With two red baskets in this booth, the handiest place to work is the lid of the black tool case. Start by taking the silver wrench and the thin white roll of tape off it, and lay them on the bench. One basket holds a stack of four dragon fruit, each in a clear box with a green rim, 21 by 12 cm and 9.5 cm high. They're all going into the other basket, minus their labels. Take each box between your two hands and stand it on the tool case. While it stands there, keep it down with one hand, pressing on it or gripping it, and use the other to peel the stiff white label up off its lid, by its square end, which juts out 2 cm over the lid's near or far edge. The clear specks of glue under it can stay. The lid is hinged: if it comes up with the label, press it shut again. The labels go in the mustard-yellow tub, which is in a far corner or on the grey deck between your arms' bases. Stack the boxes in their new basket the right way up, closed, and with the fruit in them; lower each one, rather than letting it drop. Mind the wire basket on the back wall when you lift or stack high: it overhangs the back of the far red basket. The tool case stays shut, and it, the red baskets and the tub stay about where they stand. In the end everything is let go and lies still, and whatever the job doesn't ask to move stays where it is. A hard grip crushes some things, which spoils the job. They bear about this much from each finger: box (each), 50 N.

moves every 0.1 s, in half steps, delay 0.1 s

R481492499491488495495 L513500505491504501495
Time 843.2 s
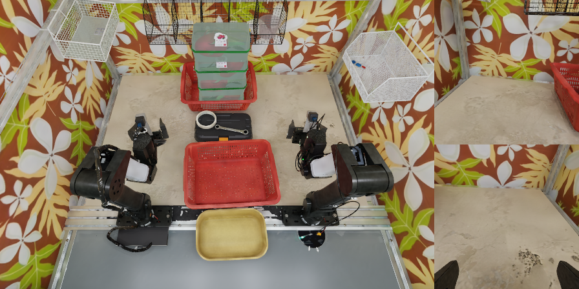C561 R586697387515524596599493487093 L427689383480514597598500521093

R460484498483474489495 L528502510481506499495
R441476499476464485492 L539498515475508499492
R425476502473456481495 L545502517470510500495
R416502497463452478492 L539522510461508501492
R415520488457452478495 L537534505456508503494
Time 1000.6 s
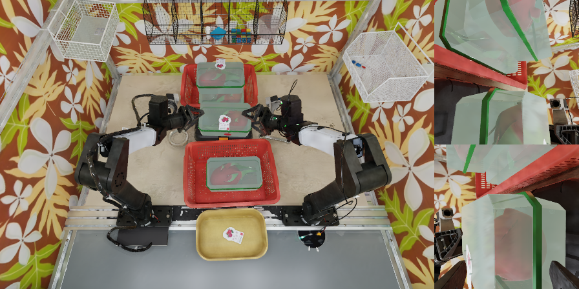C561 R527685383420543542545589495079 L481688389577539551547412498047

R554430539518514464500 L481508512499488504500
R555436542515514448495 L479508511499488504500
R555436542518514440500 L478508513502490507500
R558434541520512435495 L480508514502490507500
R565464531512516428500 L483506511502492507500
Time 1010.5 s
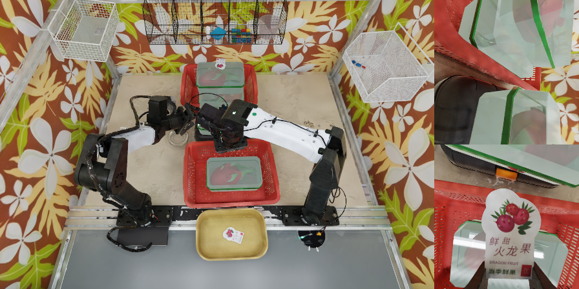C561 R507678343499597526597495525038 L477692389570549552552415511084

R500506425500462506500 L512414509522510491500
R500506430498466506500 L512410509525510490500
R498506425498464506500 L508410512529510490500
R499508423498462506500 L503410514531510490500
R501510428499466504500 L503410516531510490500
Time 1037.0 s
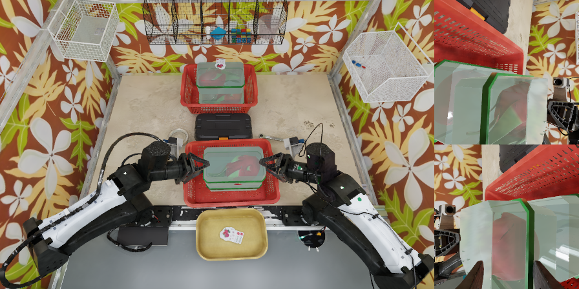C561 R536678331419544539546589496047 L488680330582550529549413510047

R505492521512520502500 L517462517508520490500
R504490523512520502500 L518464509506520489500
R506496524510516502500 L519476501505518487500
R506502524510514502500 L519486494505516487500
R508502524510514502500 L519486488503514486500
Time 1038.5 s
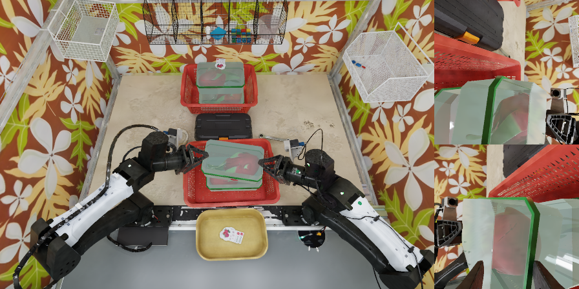C561 R535679331419539544544590499047 L487680338583546532548412503047

R509518521499512497500 L519512466491518495500
R509518521499512497500 L519512466491518495500
R510518519499512497500 L519512466491518495500
R510518519499514497500 L519512466491518495500
R509518521499514497500 L519512466491518495500
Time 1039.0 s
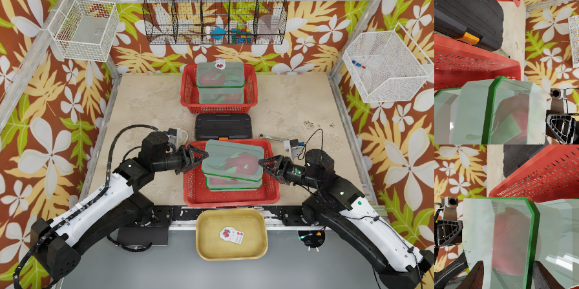C561 R535679331419539544543590499047 L487680338583546532548412503047

R509518521499514497500 L519512466491518495500
R509518521499514497500 L519512466491518495500
R509518521499514497500 L519512466491518495500
R509518521499514497500 L519512466491518495500
R509518521499514497500 L519512466491518495500
R509518521499514497500 L519512466491518495500
R511504521499514497500 L513500464491518495500
R514488525499514497500 L508490460491518495500
R514480525499514497500 L508484460491518495500
R513472522501512498500 L510480461489518496500
R514470525503514499500 L511480464491520497500
R516470527507516498505 L513482466493520495500
R516472532511518500500 L514484469496518494500
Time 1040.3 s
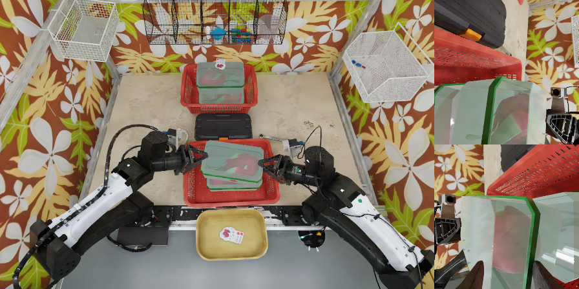C561 R535678330418543539545589496047 L487680337582548530549413506047

R515472533513520500500 L514484469496518492500
R515474533513520500500 L514486469496518492500
R515476533513520500500 L514488469496518492500
R515484533513520500500 L513496471496518492500
R515492533513520500500 L512502474498516493500
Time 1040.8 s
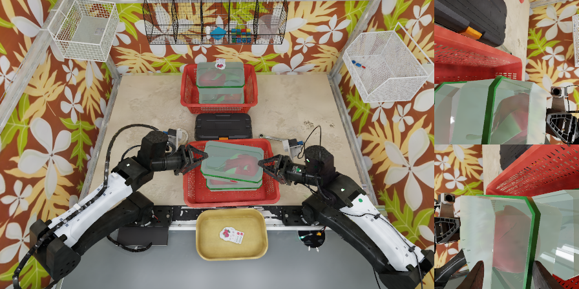C561 R535678329418543538545589496047 L487680336582548530549413506047

R515492533513520500500 L512502474498516493500
R515498533513520500500 L512508474498516493500
R515504533513520500500 L512514474498516493500
R515508535513520500500 L511516476498516493500
R515512535510522502500 L510520478498514495500
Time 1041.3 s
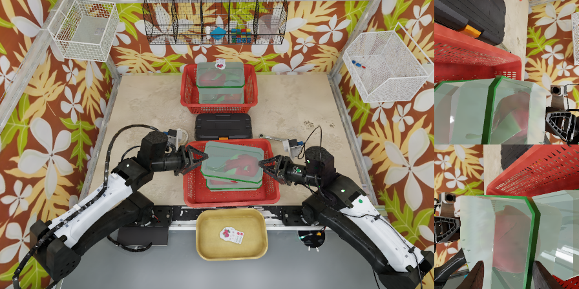C561 R535679329418542539545589498046 L487680336583547529548412505047

R515518535508522501500 L512524479495514496500
R515518535506522500500 L511524476493512495500
R515518535504522500500 L511522476493512495500
R515518535503522497500 L511518476493514495500
R515518533501522496500 L513518477495514496500
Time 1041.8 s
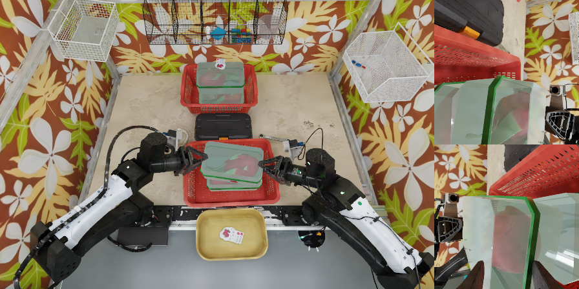C561 R535679329417539540543590500046 L487681336584546530547412503047

R515518533501522496500 L513518477495514496500
R516518532501520496500 L513518477495514496500
R514518531501520496500 L512516474494514498500
R514518531501520496500 L512514474494514498500
R514518531501520496500 L512514474494514498500
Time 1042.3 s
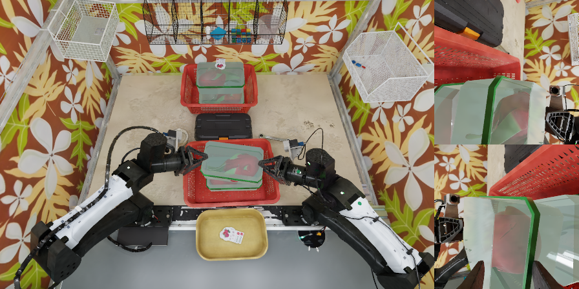C561 R535679330418539541543590500046 L487681336584545531547412503047

R514518531501520496500 L512514474492514497500
R514518531501520496500 L512514474492514497500
R514518531501520496500 L512514474494514498500
R514518531501520496500 L512514474494514498500
R514518531501520496500 L512514474494514498500
R514518531501520496500 L512514474494514498500
R505498515498510499500 L504496495498504499500
R497480497497498503500 L494476515501492503500
R497470497 L495468513503492503500
R497462497499496504500 L495460513503490503500
R499462502502494505500 L497466514506486500500
R501464509504494508505 L498476510504484500500
R503468516505496508500 L499484504504482500500
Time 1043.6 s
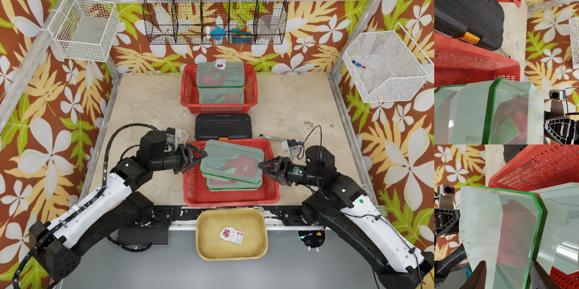C561 R535677327416543533544590498041 L486678337581548533549413505046

R502468518510494508505 L499484504504482500505
R505470521512496507505 L499486502503482499500
R508474524511498504500 L499490504501480498500
R506472524513496505505 L499490502501480496500
R505472525514496503500 L499490502501480496500
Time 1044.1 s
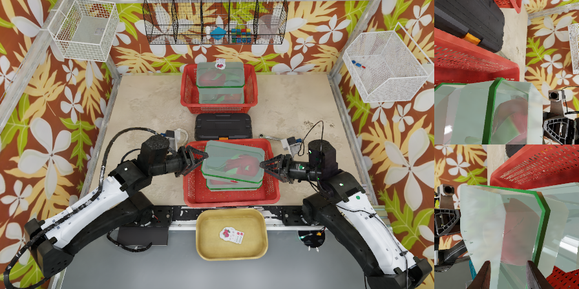C561 R536677328413541527543590499033 L487677335579548539549413508046

R507474526514498503500 L500490500501482496500
R508476524515498501500 L503492499502482494500
R508480524515500501500 L505496498500486494500
R507486526515502499500 L506498496500490494500
R505494525513504499500 L507506498498494493500
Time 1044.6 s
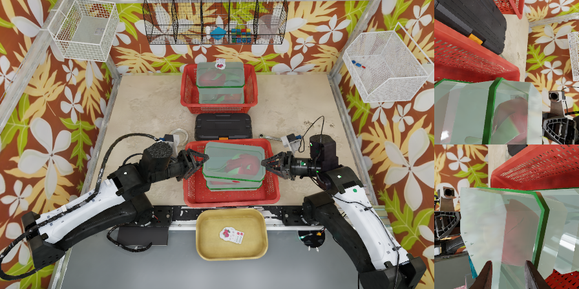C561 R537677330412541523542591502031 L487677333576548544549413511045

R508502524511506498500 L507510498501498492500
R508504524511508498500 L507508498499500491500
R506510524509510499500 L507512498498500493500
R506516524507510498500 L507516498
R507520522505510498500 L507518498
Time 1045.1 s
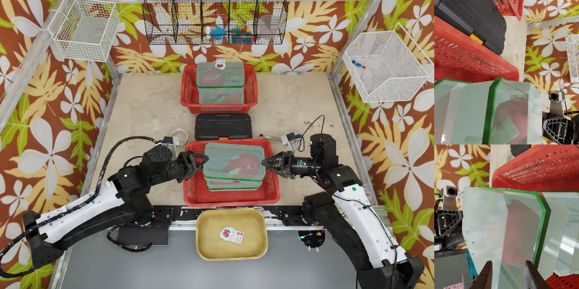C561 R537677330411539524542591506031 L487678333576546546547412510045

R506524519503510497500 L508522496
R506530517501510498500 L508526495
R507530515501510498500 L508524495
R508530514497510497500 L509522493494504498500
R506530513496510494500 L510520491494506500500
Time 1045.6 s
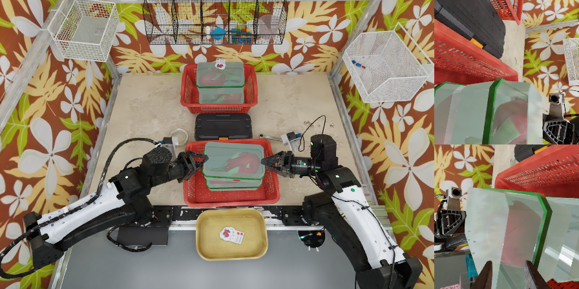C561 R537677331411537525540591510031 L487679334576544548545411510045

R507530511494510493500 L510520489494506500500
R508530512494510493500 L510520489494506500500
R508530512494510493500 L510520489494506500500
R507530511494510493500 L510520489494506500500
R507530511494510493500 L510520489494506500500
R508530512494510493500 L510520489494506500500
R508530512494510493500 L510520489494506500500
R507530511494510493500 L510520489494506500500
R507530511494510493500 L510520489494506500500
R508530512494510493500 L510520489494506500500
R506516507496506499514 L507522494496504500500
R506502502497502501510 L504524500498500499500
R514502503497502501521 L504526500
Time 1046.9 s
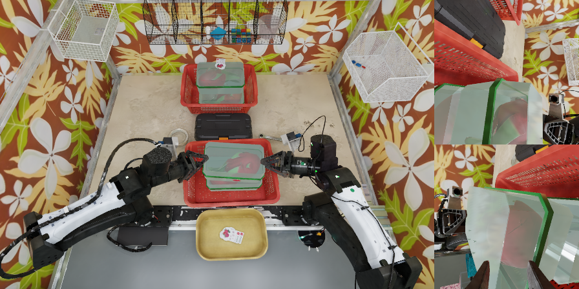C561 R536676331410535524539591511043 L487679334576543549545411509045

R522506504496506499515 L503528499
R528510504493508495523 L501526498
R534516506490510492515 L497524497495500502500
R533510508496510492508 L494520498494500504514
R531504507500508494500 L494518498494500504513
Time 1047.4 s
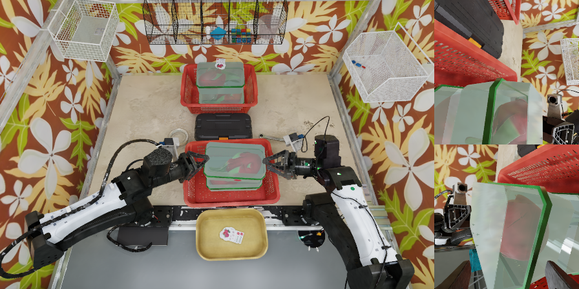C561 R540676330409535523537592509071 L488680334577542548543410508049

R521504506502506494500 L491514497496500505523
R517504506500506494500 L485508501496498505514
R512504507500506494500 L478506502498496506508
R511502510501508492500 L473506503498496506500
R510504512501508492500 L474504501498498506500
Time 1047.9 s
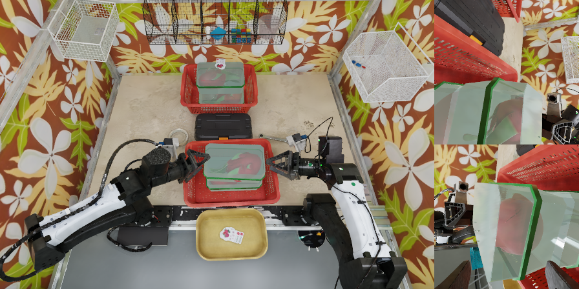C561 R541676329408534521537593510071 L487680334578542547542410510071

R512504515501510492500 L474504501499498508500
R512506515501510492500 L475504499499500508500
R510508512498508493500 L475504497499500508500
R505506508498506495500 L477506498500500506500
R502504505 L484508496499500508500
